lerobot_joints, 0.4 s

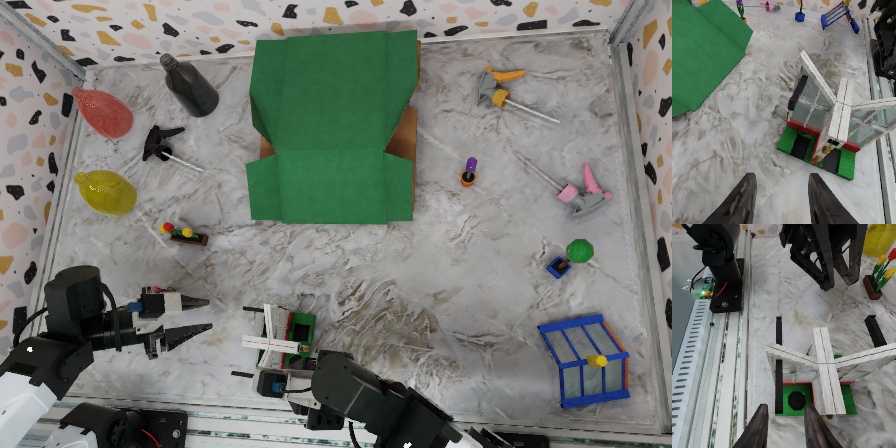R joints 58 54 28 -10 -21 -14, 106 -18 136, 10 83 -54, 99 -12 0, 27. L joints -7 59 26 -23 55 45, 198 138 121, 22 -86 -47, -96 -28 7, 36. Camera 146 -210 844, 27 18 -95, 4 -98 -17
{"right_j1.pos": 58.0, "right_j2.pos": 54.0, "right_j3.pos": 28.1, "right_j4.pos": -9.8, "right_j5.pos": -21.2, "right_j6.pos": -14.2, "right_grip.pos": 30, "left_j1.pos": -7.3, "left_j2.pos": 59.2, "left_j3.pos": 26.2, "left_j4.pos": -22.9, "left_j5.pos": 54.6, "left_j6.pos": 45.0, "left_grip.pos": 39}

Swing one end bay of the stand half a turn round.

{"right_j1.pos": 58.3, "right_j2.pos": 53.5, "right_j3.pos": 27.8, "right_j4.pos": -9.4, "right_j5.pos": -21.9, "right_j6.pos": -14.4, "right_grip.pos": 29, "left_j1.pos": -14.7, "left_j2.pos": 64.9, "left_j3.pos": 30.9, "left_j4.pos": -30.2, "left_j5.pos": 55.7, "left_j6.pos": 58.2, "left_grip.pos": 39}
